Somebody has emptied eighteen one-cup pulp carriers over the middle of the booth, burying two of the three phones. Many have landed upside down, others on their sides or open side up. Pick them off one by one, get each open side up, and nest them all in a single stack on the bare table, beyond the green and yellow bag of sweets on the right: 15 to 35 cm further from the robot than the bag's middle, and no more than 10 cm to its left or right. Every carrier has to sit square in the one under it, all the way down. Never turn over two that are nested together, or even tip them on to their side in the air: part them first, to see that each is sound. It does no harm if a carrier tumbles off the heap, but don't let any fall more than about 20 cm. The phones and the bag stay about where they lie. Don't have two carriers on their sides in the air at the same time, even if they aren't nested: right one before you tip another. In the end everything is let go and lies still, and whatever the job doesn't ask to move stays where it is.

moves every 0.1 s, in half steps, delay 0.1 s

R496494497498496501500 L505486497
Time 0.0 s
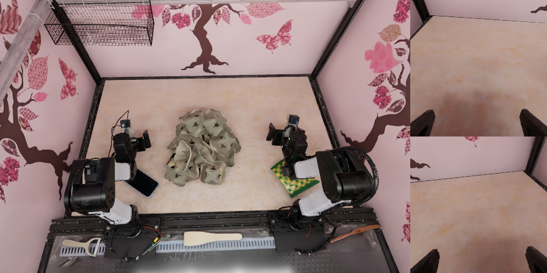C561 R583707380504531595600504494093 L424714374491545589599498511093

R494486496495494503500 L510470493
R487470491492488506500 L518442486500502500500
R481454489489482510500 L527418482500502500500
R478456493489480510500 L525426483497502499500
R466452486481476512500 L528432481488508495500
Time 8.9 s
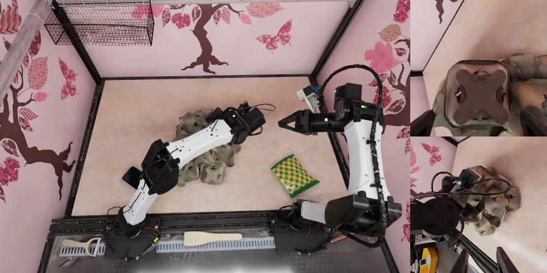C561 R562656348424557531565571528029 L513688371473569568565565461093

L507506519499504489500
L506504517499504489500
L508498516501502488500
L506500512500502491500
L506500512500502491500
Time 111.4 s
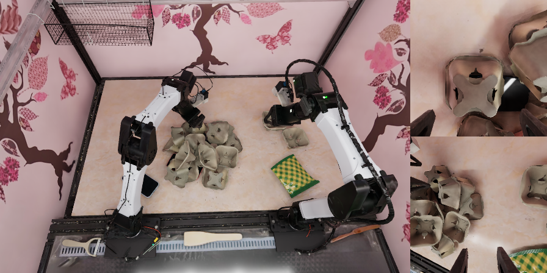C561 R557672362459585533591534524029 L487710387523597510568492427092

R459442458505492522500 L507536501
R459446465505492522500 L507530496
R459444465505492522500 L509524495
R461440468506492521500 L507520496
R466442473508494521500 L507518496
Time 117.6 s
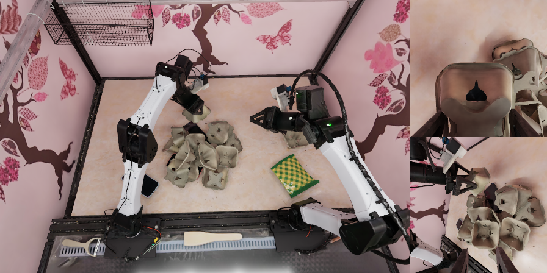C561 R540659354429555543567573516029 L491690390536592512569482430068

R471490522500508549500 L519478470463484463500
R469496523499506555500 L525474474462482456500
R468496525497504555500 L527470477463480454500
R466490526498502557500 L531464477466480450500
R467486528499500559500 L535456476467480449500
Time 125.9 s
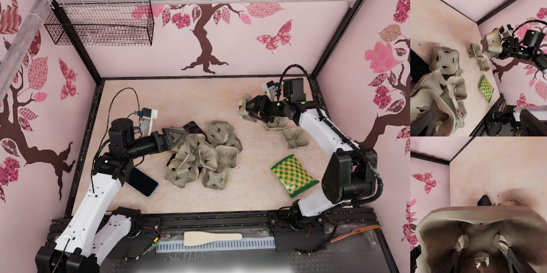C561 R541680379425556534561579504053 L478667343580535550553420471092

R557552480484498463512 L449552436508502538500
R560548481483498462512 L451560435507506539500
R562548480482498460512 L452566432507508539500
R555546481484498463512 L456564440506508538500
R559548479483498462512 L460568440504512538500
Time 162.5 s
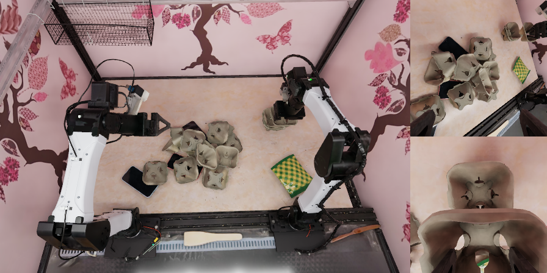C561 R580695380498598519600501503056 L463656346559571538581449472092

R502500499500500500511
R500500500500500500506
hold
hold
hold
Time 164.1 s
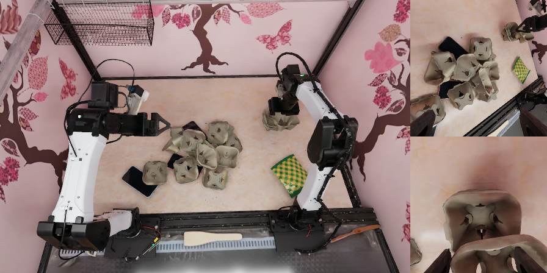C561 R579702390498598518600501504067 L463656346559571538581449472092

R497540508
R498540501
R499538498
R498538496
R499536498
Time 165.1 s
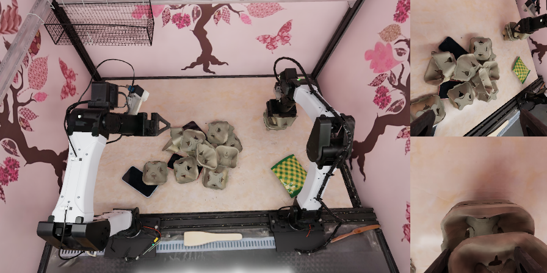C561 R579708393498598521600501504067 L463656346559571538581449472092

R499532494
R499532494
R499532494
R499532494496496500495
R499532494496496500495
R499532494496496500494
R501532493496498500494
R501532493496498500494
R503532492496498500494
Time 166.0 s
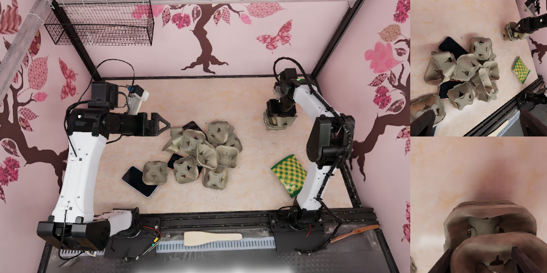C561 R578708393497598521600502505061 L463656346559571538581449472092

R503534492496498500494
R503534492495498498494
R504534491495498498494
R504534491495500498494
R506534490495500498494
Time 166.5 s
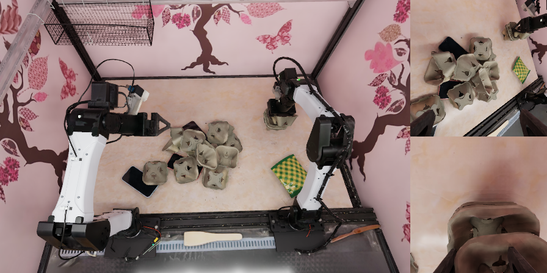C561 R578708393496598521600502506053 L463656346559571538581449472092

R506534490495500498494
R509534491495500498494
R509536491494500496495
R509536491494500496500
R511536490494500496500
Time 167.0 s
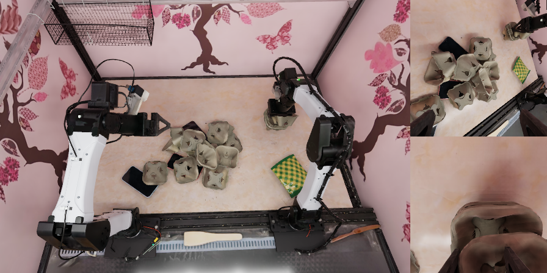C561 R577708393495598522600503506046 L463656346559571538581449472092

R511536490494500496500
R511536490494500496500
R511536490494500496500
R511536490494500496500
R511536490494500496500
R511536490494500496500
R511536490494500496500
R511536490494500496500
R511536490494500496500
R511536490494500496500
R509528491494500496500
R510518493494500496500
R506496495494500496500
R504472495494500496500
R503446489494500496500
R503426480
R507418456
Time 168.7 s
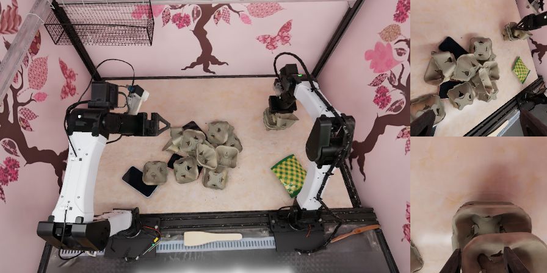C561 R577702394496598521600503506044 L463656346559571538581449472092

R512414435
R512420435
R510420445
R508442467
R507466478
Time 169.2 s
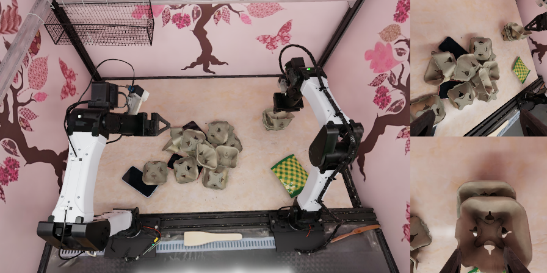C561 R578691386497598518600502506044 L463656346559571538581449472092

R505480488
R505482493
R505482493
R504480495
R504482495
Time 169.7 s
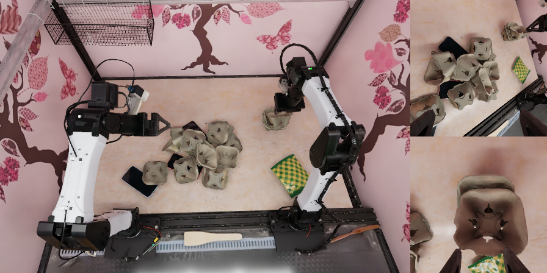C561 R578690384497599517600502506044 L463656346559571538581449472092

R504484495
R504490498
hold
hold
R500504500
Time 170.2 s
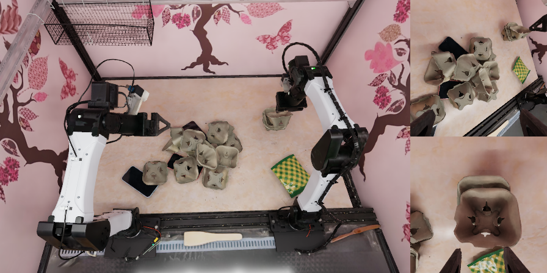C561 R579687384497598519600502506044 L463656346559571538581449472092

R500504500
R498504501
R500504500
R500504500
R500504500
R500504500
R500504500
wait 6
R500510504495502496495
R501518506490502494495
R504536516479502486494
R506550521471504479494
R506560517467504479494
R503558501466504482494
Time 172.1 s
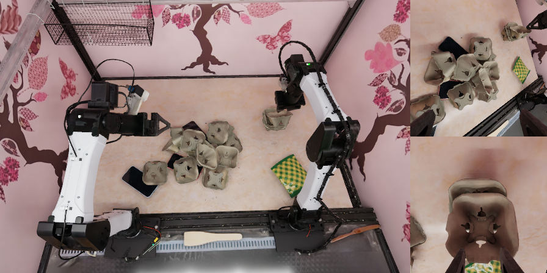C561 R580692388503599511600496506035 L463656346559571538581449472092

R504546491470504486494
R504526487478502489500
R503522487485502492500
R499520489488502495500
R497524490489502497500
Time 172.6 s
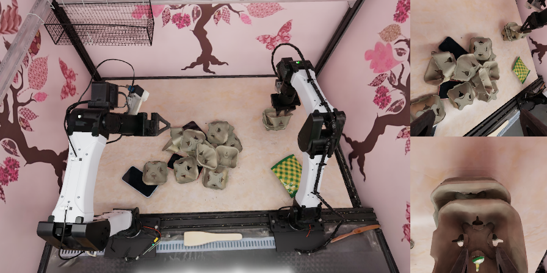C561 R582699389510599498599490506029 L463656346559571538581449472092

R498528492489502497500
R498530492489502497500
R498528492489502497500
R498528492491502496500
R498528492492500497500
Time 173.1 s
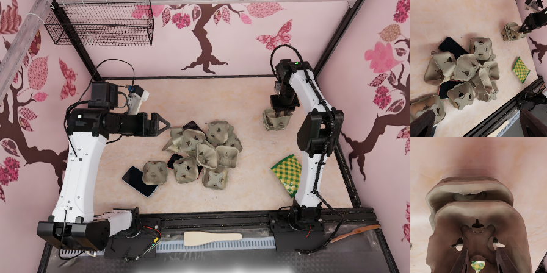C561 R582702388510599495599490505029 L463656346559571538581449472092

R498526492492500497515
R498522492492500497515
R496520493494500496509
R496520493494500496500
R496520493494500496500
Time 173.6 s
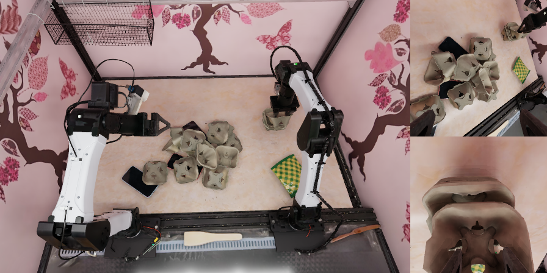C561 R582703388511599495599489505043 L463656346559571538581449472092

R496518493493500499500
R496516493495500498500
R496512493
R497506495497502499522
R498500501500502500522
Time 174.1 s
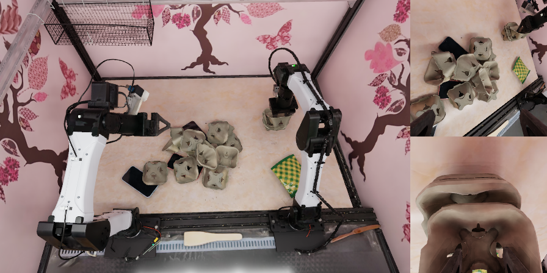C561 R581705387512599492599489506048 L463656346559571538581449472092

R501498502500500500511
R503498501500500500508
R503498501500500500508
R503498501500500500508
R501498502500500500508
R501498502500500500508
R501498502500500500508
R503498501500500500508
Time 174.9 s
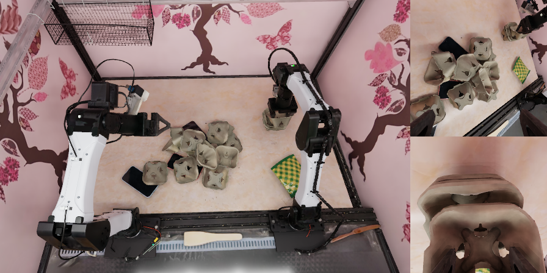C561 R581705387512599492599489505056 L463656346559571538581449472092

R500498500500500500508
R500494500505500502508
R499488503510500502508
R498476505523500506508
R496464506536498509508
R496456513548498511508
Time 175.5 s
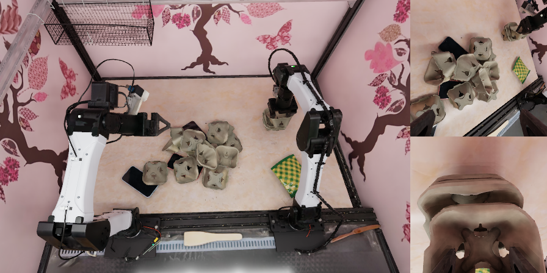C561 R581705387512599495599489505056 L463656346559571538581449472092

R492448524556498514508
R491450536564498515508
R489454544566496516508
R486462548566496516508
R487464554569496516508
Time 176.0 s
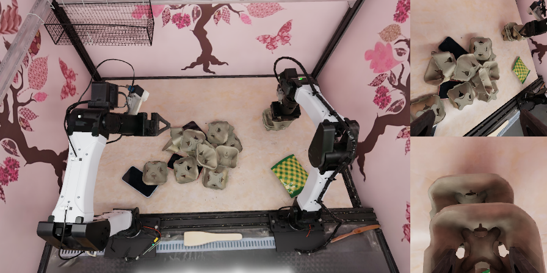C561 R581703385508598518600491503056 L463656346559571538581449472092

R485464555569496516508
R486464556571496516508
R488468556561496514508
R488474551548496511508
R491482547539496510507
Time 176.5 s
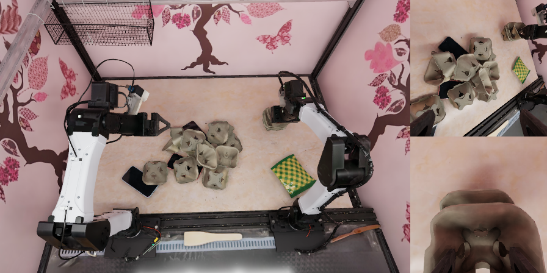C561 R580703388502589545600497502057 L463656346559571538581449472092

R492484538530496507507
R492478529526496507507
R493470526523496506507
R493470522521496505507
R494472519518496504507
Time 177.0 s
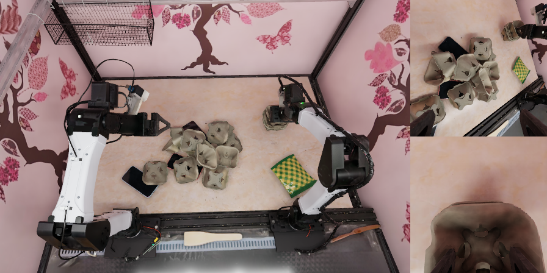C561 R580705391501586552600498502057 L463656346559571538581449472092

R495472516516496505507
R494472514515496503507
R496472513513498504507
R497476511510498502507
R498486505505500502507
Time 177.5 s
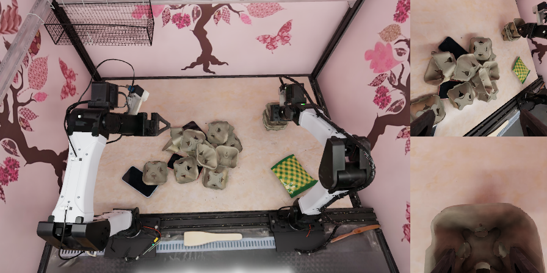C561 R579703393498582557600500503057 L463656346559571538581449472092

R501498502500500500507
R502502499500500500507
R502502499500500500507
R502502499500500500507
R499502498497500499507
R499502498497500499507
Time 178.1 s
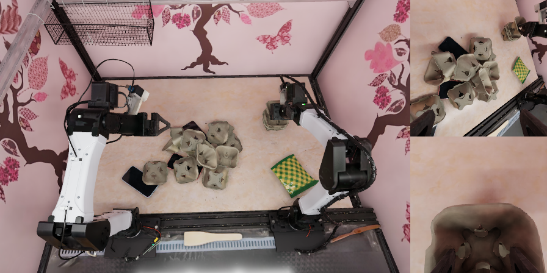C561 R579701394498581558600500504058 L463656346559571538581449472092

R499504498498500501507
R499504498498500501507
R499514498500500500507
R499522498501500502507
R499532498501502502507
R499532503502502504506
R499522507504502503507
R500522509502502504507
R499526507502502504507
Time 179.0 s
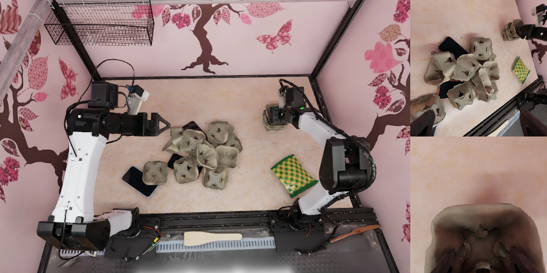C561 R579705392497581558600501504058 L463656346559571538581449472092

R500532504500502504507
R499534503499502503506
R500534504499502503506
R501534506499502503507
R500534504497502504507
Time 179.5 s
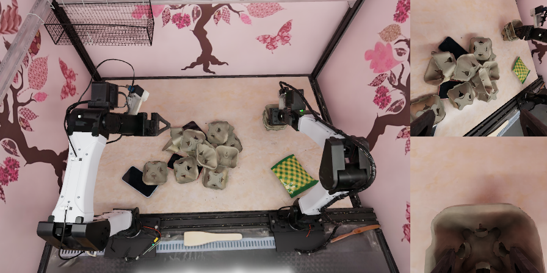C561 R579707393497580560600501504058 L463656346559571538581449472092

R500530504496502502507
R500524504496502502506
R499522503496502502506
R499522503496502502506
R501522502496502502507
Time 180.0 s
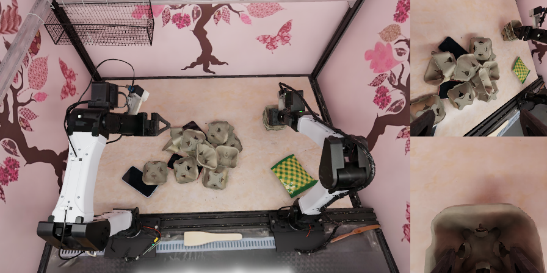C561 R579708393496580560600502504058 L463656346559571538581449472092

R500520500496502502507
R500512500498502501495
R500504500498500501495
R500500500500500500494
R500500500500500500494
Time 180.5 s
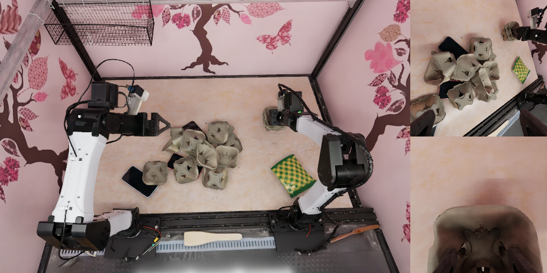C561 R579711393496581559600502503054 L463656346559571538581449472092

R500500500500500500494
R500500500500500500494
hold
hold
hold
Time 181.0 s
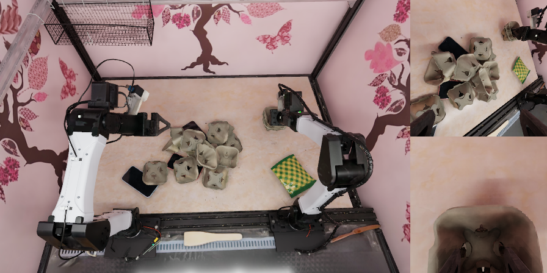C561 R579711393496580559600502503045 L463656346559571538581449472092

hold
R500484500
R500468500
R489434492
R479398486
R459390472504500503500
R441400456502498504500
